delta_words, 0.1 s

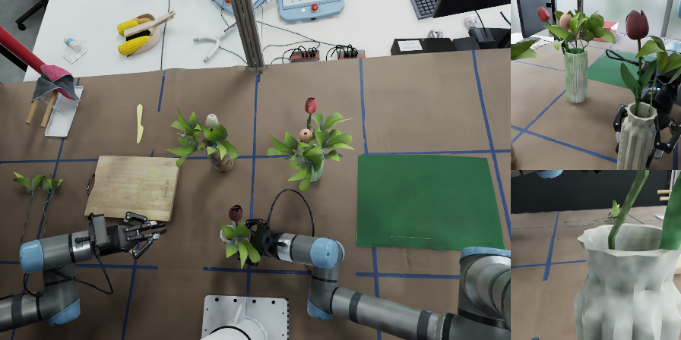R -219 1017 138, -89 40 20, 22 0 98, 59. L -398 865 148, 84 48 28, 33 -3 -94, 17. Camera 1093, -14 93 33, 99 15 0

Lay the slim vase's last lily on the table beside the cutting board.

R right 0 tipaway 0 close 41 L right 88 up 10 near 39 tipaway 10 cw 7 tipright 8 close 1
